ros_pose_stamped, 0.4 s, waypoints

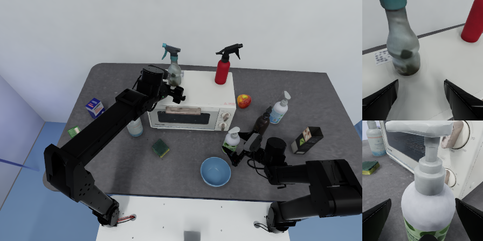R 301 -159 80, 62 72 -29, 76 -65 1, 88. L 428 90 260, 76 -37 -52, -44 -90 0, 62. Camera -125 41 845, 56 1 -83, 3 -100 1
right_pose: {position: {x: 0.3005, y: -0.1593, z: 0.0802}, orientation: {x: -0.729, y: -0.338, z: -0.542, w: 0.246}}
right_gripper: {position: 0.0877}
left_pose: {position: {x: 0.4279, y: 0.0901, z: 0.2605}, orientation: {x: 0.850, y: -0.199, z: 0.475, w: 0.108}}
left_gripper: {position: 0.0616}

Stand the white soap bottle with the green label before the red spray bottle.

right_pose: {position: {x: 0.3074, y: -0.1552, z: 0.0782}, orientation: {x: -0.729, y: -0.333, z: -0.547, w: 0.240}}
right_gripper: {position: 0.0313}
left_pose: {position: {x: 0.4279, y: 0.0895, z: 0.2598}, orientation: {x: 0.850, y: -0.200, z: 0.476, w: 0.108}}
left_gripper: {position: 0.0626}
